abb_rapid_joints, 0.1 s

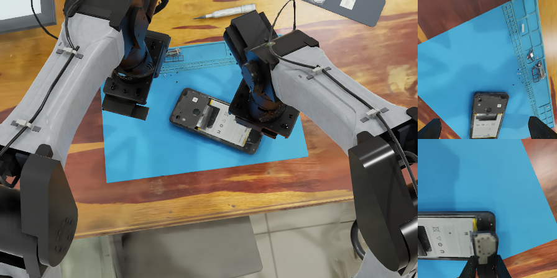R joints 18 105 71 -53 0 51, 322 -122 50, 6 2 -100, -53 -84 -5, 20. L joints -23 119 104 -68 0 -90, 393 61 107, 11 -5 -99, 91 -39 12, 91. Camera 15 -6 838, 35 -3 -94, -14 -99 -2
T_ROB_R: MoveAbsJ [18.4,104.5,71.2,-52.8,-0.3,50.8], vmax, fine, tool0;
T_ROB_R: g_MoveTo 20.1;
T_ROB_L: MoveAbsJ [-23.3,118.9,104.0,-68.4,0.2,-90.0], vmax, fine, tool0;
T_ROB_L: g_MoveTo 91.0;

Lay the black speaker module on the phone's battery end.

T_ROB_R: MoveAbsJ [18.5,107.1,72.7,-52.8,-0.3,49.3], vmax, fine, tool0;
T_ROB_R: g_MoveTo 8.3;
T_ROB_L: MoveAbsJ [-13.4,112.2,96.6,-68.2,0.2,-90.0], vmax, fine, tool0;
T_ROB_L: g_MoveTo 92.0;
